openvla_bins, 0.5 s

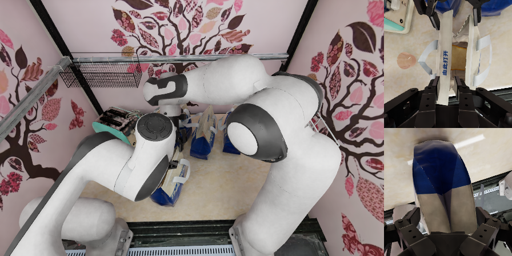R -93 98 769, 1 98 18, 95 4 -30, 85. L -122 136 625, -15 43 89, 96 28 3, 24. Camera 881, -1 -65 -76

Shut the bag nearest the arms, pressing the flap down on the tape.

125 132 139 134 111 142 254 128 128 128 127 129 128 71
